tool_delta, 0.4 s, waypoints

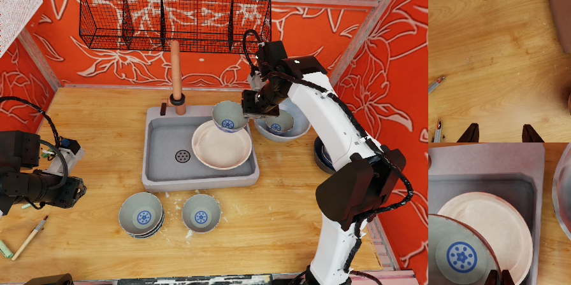R 134 519 454, -24 92 31, 97 22 12, 5. L -314 571 228, 9 92 37, 98 0 -21, 38. Camera 717, 5 83 56, 100 -7 0

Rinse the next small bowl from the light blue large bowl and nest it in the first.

R493429511507504493495 L500500500501500500501
